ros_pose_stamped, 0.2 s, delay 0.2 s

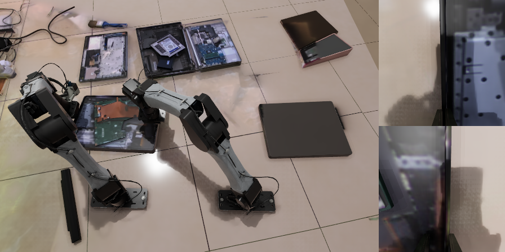R 310 122 40, 16 0 -99, -7 -100 -1, 19. L 325 468 44, 17 -2 -99, -10 -100 0, 5. Camera -146 -41 847, 47 2 -88, 2 -100 -1
right_pose: {position: {x: 0.3100, y: 0.1223, z: 0.0399}, orientation: {x: -0.996, y: 0.035, z: -0.082, w: 0.004}}
right_gripper: {position: 0.0193}
left_pose: {position: {x: 0.3254, y: 0.4679, z: 0.0437}, orientation: {x: 0.995, y: -0.049, z: 0.086, w: 0.006}}
left_gripper: {position: 0.0046}

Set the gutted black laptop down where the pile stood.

right_pose: {position: {x: 0.3086, y: 0.1130, z: 0.0350}, orientation: {x: -0.996, y: 0.034, z: -0.080, w: -0.014}}
right_gripper: {position: 0.0000}
left_pose: {position: {x: 0.3247, y: 0.4673, z: 0.0408}, orientation: {x: 0.996, y: -0.048, z: 0.074, w: 0.011}}
left_gripper: {position: 0.0000}
